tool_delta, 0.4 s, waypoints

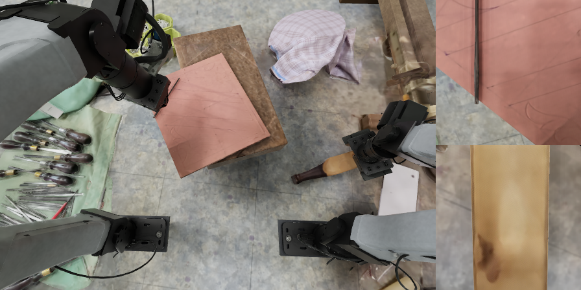R 413 593 142, 31 95 9, 29 -1 -96, 81. L -146 416 241, 9 97 21, 92 0 -39, 42. Camera 554, -1 96 29, 100 1 0

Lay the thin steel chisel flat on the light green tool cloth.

R500500500500500500499 L536462621498487505499
